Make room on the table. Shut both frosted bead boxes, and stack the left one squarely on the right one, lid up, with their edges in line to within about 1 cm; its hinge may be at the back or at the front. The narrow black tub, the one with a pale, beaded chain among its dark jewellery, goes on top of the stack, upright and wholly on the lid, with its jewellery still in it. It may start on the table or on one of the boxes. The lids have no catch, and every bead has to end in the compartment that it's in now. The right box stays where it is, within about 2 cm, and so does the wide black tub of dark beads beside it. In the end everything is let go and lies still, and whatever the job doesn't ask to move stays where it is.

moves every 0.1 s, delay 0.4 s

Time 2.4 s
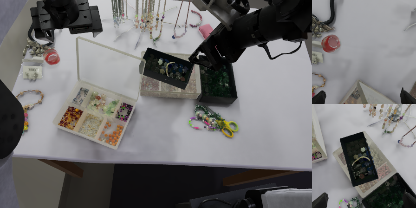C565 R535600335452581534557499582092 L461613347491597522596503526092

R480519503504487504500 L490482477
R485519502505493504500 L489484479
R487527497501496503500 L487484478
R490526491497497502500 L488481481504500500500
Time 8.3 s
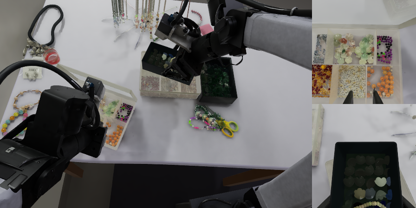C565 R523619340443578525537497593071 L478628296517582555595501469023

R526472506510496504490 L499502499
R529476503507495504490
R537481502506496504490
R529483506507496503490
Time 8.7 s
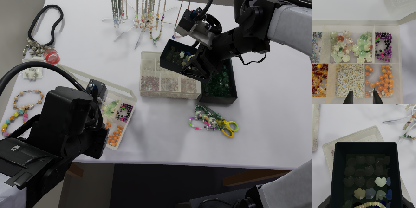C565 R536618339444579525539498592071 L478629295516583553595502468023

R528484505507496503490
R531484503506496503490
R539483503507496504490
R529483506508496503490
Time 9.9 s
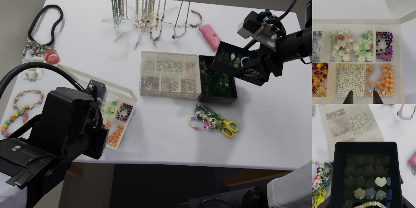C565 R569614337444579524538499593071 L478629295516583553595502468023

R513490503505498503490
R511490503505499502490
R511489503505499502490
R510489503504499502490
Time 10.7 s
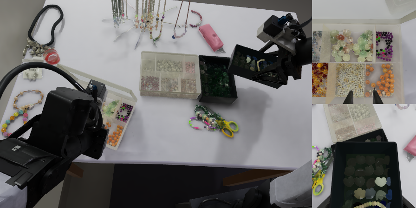C565 R577614335442578522535500594071 L478629295516583553595502468023

R504490504504500502490
R503490503503500502490
R503490504503500502490
R503491504504501502490
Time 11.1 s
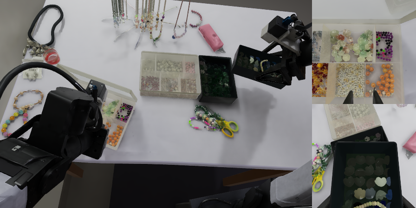C565 R579614335442578522534499594071 L478629295516583553595502468023

R503492504504501502490
R501494502502500502490
R499495502
R499497502
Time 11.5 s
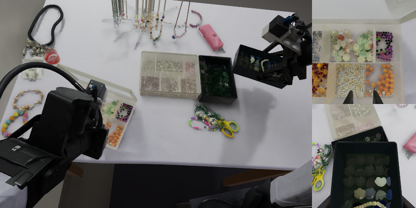C565 R580613335442578522534499594071 L478629295516583553595502468023

hold
hold
hold
hold
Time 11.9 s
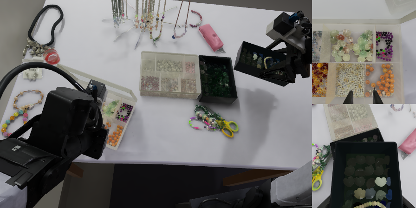C565 R580612336441577524534497594071 L478629295516583553595502468023

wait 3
L503509505
L506519510500501500500
L506524510
L503523506
L502516504
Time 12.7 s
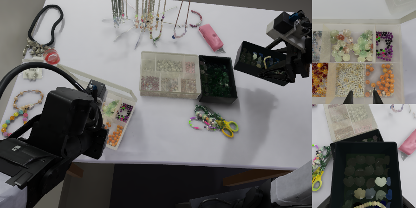C565 R580612336440576524534498594071 L478630296516583553595502468023

L502511504
L502505503
L501501502
L501499502
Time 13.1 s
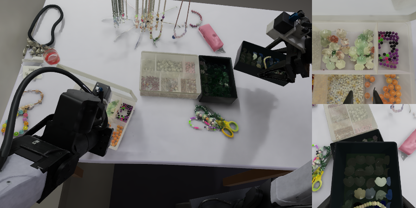C565 R580612336440576524534498594071 L479638298516584553595502468023

L501499502
L501499502
L501499502
hold
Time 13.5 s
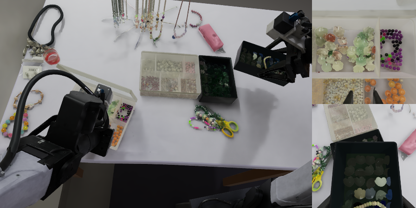C565 R580612336440576524534498594071 L479639298516584552595502468023

hold
L500500501501501500478
L500500501501500500478
L500500500500500500494
hold
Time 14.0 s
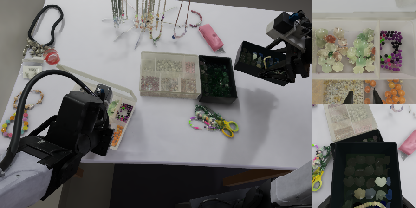C565 R580612336440576524534498594071 L480639299516583553595502468023

hold
hold
L502489506503500499499
L505477513505500498499
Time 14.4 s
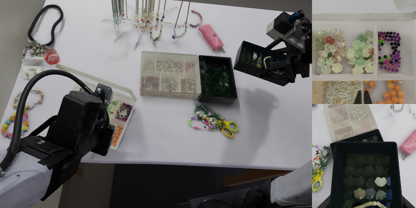C565 R580612336440576524534498594071 L480639299516583553595502467002

L505472513505500498499
L505467514506500497499
L506455515507500497499
L507443517509500497499
L513432521510500496499
L518427523511499495499
L529444528509496496499
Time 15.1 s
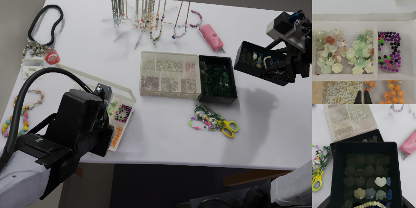C565 R580612336440576524534498594071 L479637297515586550594502467002

L536462533508492496499
L538479534504489498499
L535487532503486498499
L535483534504485498499
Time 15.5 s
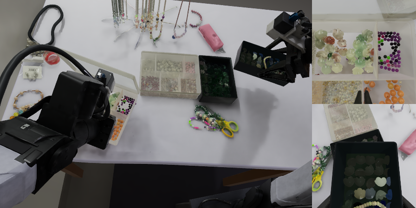C565 R580612336440576524534498594071 L484622301517584552594502466002

L536478536506485497499
L526478530507487497499
L525479528507487497499
L528480529506487497499
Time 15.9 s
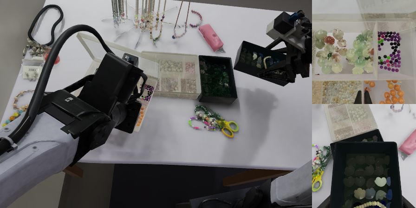C565 R580612336440576524534498594071 L496623308513585551596503471002

L537480534506487497499
L527480527506489497499
L527480527507488497499
L529480529507487497499
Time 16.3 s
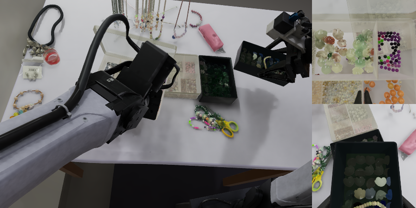C565 R580612336440576524534498594071 L505622315508585552598504480002

L537481535507487497499
L527482526506489497499
L525485526507491497499
L528487529507492497499
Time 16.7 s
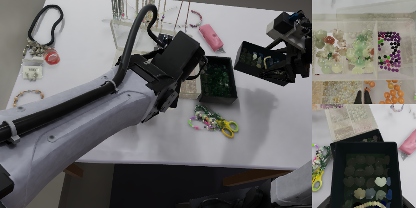C565 R580612336440577524534498594071 L515622322503585553599504488002

L528488528507494497499
L527493525506495498499
L524494522505496499499
L523493523506496498499
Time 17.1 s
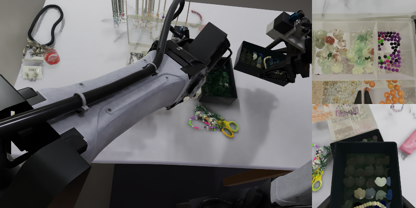C565 R580612336440577524534498594071 L524622329500584554600503494002

L513495516505496498499
L505496509505497499499
L501495507505497499499
L500496506504497500499
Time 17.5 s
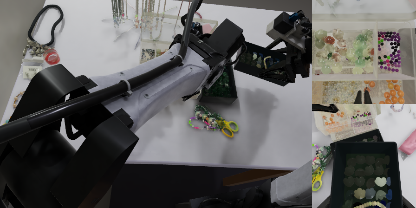C565 R580612336440577524534498594071 L532627334500584554600503495002

L497501503503497501499
L496503502503497501499
L495505501502497502499
L495505501502497502499
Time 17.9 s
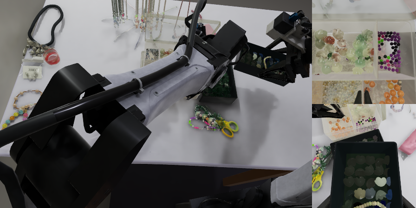C565 R580612336440577524534498594071 L533628336501584554600502495002

L495505500501497502499
L495504500501498502499
L495504500
L495504499
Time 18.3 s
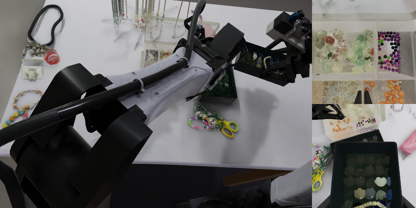C565 R580612336440577524534498594071 L533629336501583555600502496002

L495504499500498502499
L495504499
L495504500
L495504500
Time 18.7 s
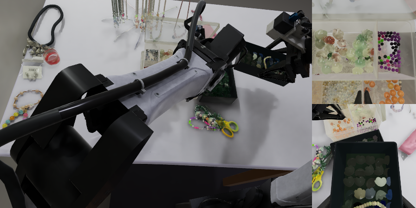C565 R580612336440577524534498594071 L533629336500583556600502496002

L495503499
L499480503504498498499
L502456507507498495499
L495459505506497496499
L488461505504497498499
L490464506505498497499
L494465505506498495499
L496475505506498496499
L498481506505499496499
L500486507505499497499
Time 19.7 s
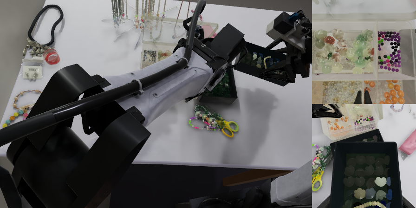C565 R580612336440577524534498594071 L531628334498584554600505497002

L500488506503499498499
L499491505
L500493504
L500496504502500499499
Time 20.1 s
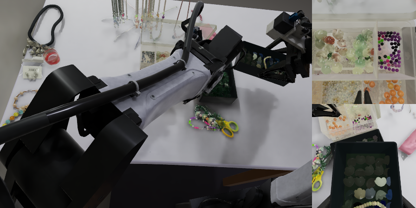C565 R580612336440577524534498594071 L530629334499583555600504497002

L499499503501500500499
L499501502
L500502502
L499502502
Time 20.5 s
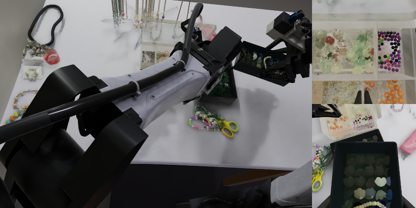C565 R580612336440577524534498594071 L530629334499583556600503497002

L498502502
L498502502
L498502502
L498502502
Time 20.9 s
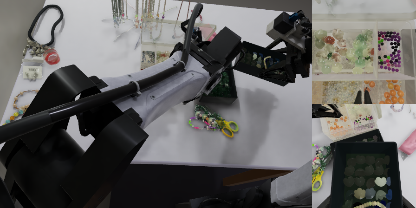C565 R580612336440577524534498594071 L531629334499583556600503497002

L498502502
L498502502
L498502502
L498502502500500501525
L498502502500500501525
L499500502500500501516
hold
L501500502
hold
L505478504503500497500
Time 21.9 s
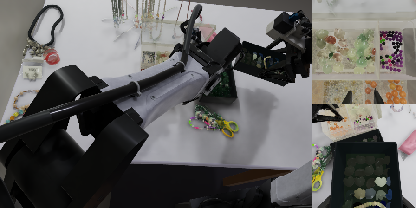C565 R580612336440577524534498594071 L530630334498583556600504497025

L510456506506500493500
L509449505507500493500
L509445504507500492500
L505434498507499493500
L504422494507499492500
L507428497508499491540
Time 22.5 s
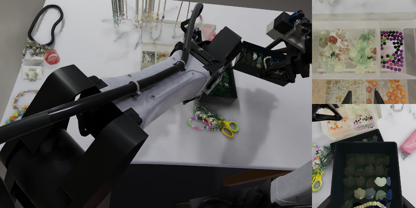C565 R580612336440577524534498594071 L530628334498583556600504498025

L507435499510506491540
L504448498509512493540
L504449497509519495527
L506448495508524495516
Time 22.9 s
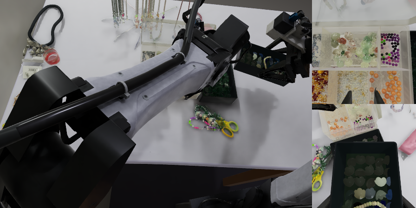C565 R580612336440577524534498594071 L529617333497583556600505498046

L508445496509526495500
L507444497509527495500
L508436499511527494500
L512428500513528493500
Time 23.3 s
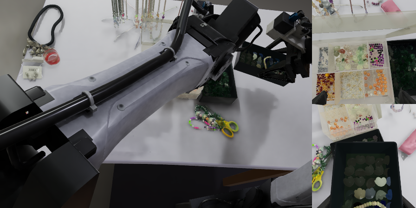C565 R580612336440577524534498594071 L532607333509579561599502484091

L512428498513529493500
L513426497514530492500
L513445508511529493500
L515464519509528494500
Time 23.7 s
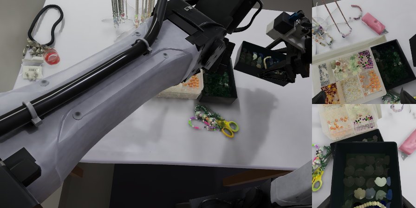C565 R580612336440577524534498594071 L534596333525575562592502460091

L512477515506521495500
L511494520503519496500
L512494527503518495500
L510487527504516494500
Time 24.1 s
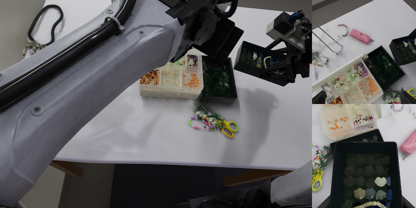C565 R580612336440577524534498594071 L537583337544567560579503439091

L507492526504514495500
L508498524503514496500
L510511517500511499500
L508522509497508503500
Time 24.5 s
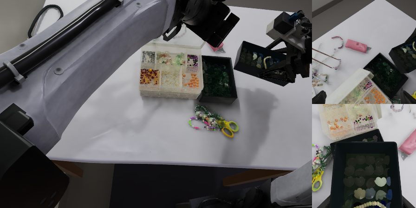C565 R580612336440577524534498594071 L538587347552567553570503428091

L507511488499506502500
L506492474502505498500
L503487462503503497500
L504479454504503496500
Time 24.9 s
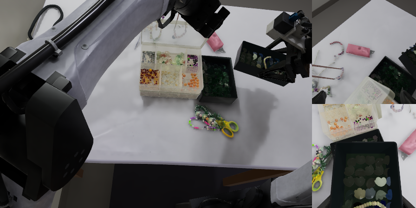C565 R580612336440577524534498594071 L539596354554570546563502423091

L505473463505502495500
L503482465504501495500
L501491465503500495500
L500493467501499496500
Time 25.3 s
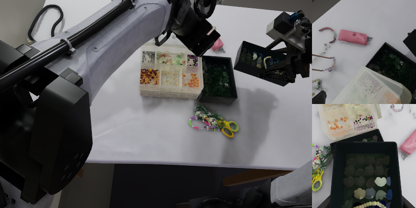C565 R580612336440577524534498594071 L538604346553573544561503421091

L489487470501498496500
L478480474502496495500
L470476476502495495500
L468472478503495495500
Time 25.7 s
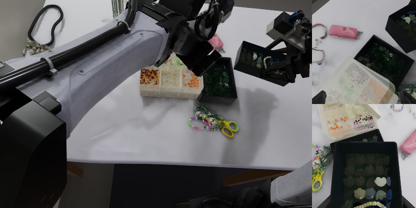C565 R580612336440577524534498594071 L538608336553573543560504420091

L463473481502494495500
L459475482502494496500
L470476488502495496500
L471477487502496496500
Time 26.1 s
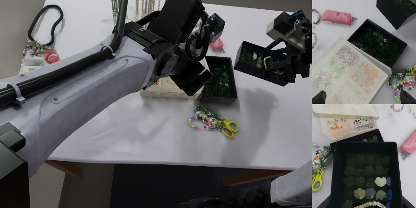C565 R580612336440577524534498594071 L531609326551574544562503421091

L468480483501496496500
L460481479501495497500
L472479485502497496500
L474479484502498496500
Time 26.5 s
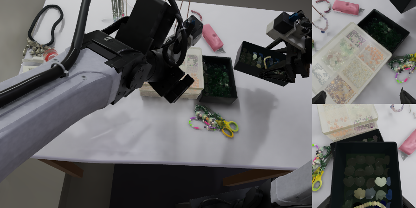C565 R580612336440577524534498594071 L520607322549574546566504425091

L471482482502498497500
L466483479501497497500
L475481484503499496500
L481484486502500496500
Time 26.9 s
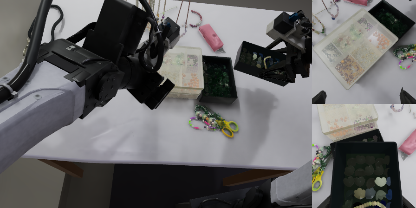C565 R580612336440577524534498594071 L509605317545575549571503429091

L484489486501501497500
L484491486500501497500
L487489488502501496500
L491488489502501496500
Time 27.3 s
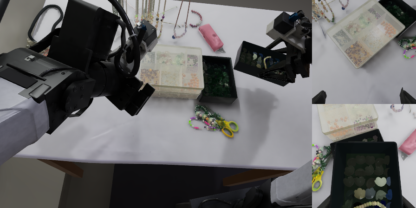C565 R580612336440577524534498594071 L499603313542576550574503433091

L493489489502501496500
L494489490502501496500
L494489490501501496500
L494489491501501496500
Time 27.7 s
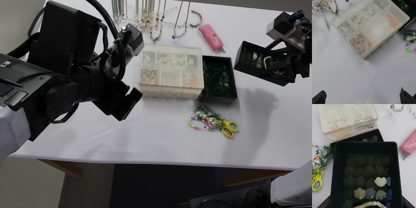C565 R580612336440577524534498594071 L493604310540577549575503434091

L495489492502501496500
L498489493502502496500
L501489493502502496500
L502489494502502496500
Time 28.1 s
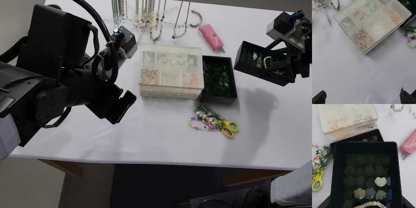C565 R580612336440577524534498594071 L490604309539578549576502435091

L502489495503502496500
L502489495503502496500
L502491496502502497500
L502495498
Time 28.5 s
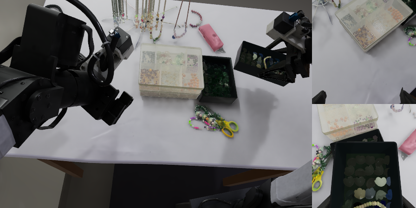C565 R580612336440577524534498594071 L489604308539578549576502435091

L501498499
hold
hold
hold
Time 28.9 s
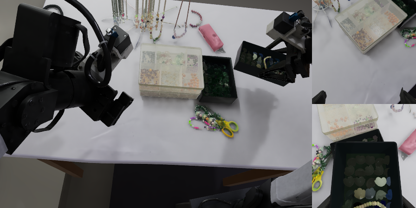C565 R580612336440577524534498594071 L490602307542576550575502434091

R485496499501498500490
R471491497502496500490
R466489496502496500490
R459485497503495500490
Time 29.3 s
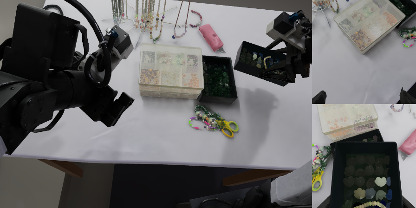C565 R580612336440577524534498594071 L490602307543576549575501434091

R457484500503495500490
R453485500502494501490
R465489499501497501490
R466490499501496502490
R463490499501495502490
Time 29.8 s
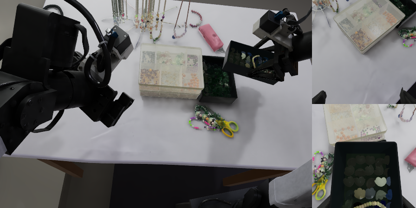C565 R569610336439577520528497596071 L490602307543576549575501434091

R454490500502493502490
R465490500503495502490
R466492502502495502490
R464494504501494502490
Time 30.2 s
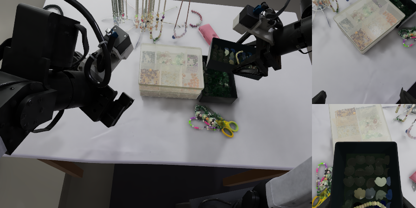C565 R557609336438577515522499598071 L490602307543576549575501434091

R455496507501492502490
R465497509502494501490
R466501509501495501490
R464503507501495501490
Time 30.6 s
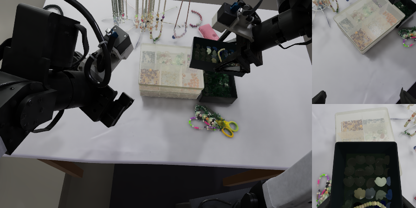C565 R546609336437577510514499599071 L490602307543576549575501434091

R460503507501494501490
R472501504500496501490
R481506503499499501490
R486510503
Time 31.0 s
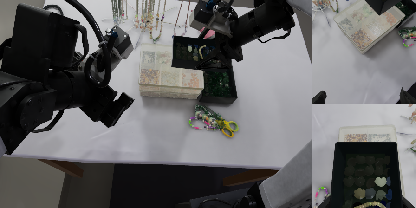C565 R534609338436577506506498600071 L490602307543576549575501434091

R485514501499501500490
R486517495496501500490
R489519493495501500490
R491517494495501499490
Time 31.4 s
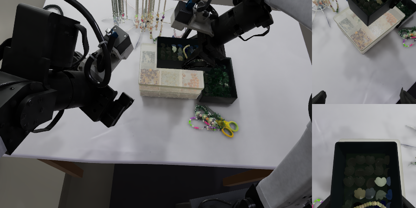C565 R527611340436577504503497600071 L490602307543576549575501434091

R493513494496500499490
R495511497498500500490
R496512500500500500490
R497513502501500500490
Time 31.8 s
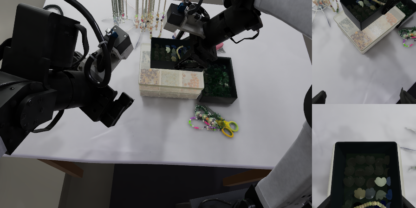C565 R523614340436577503504499600071 L490602307542576549575501434091

R497513501
R497511498
R497509497
R498507496
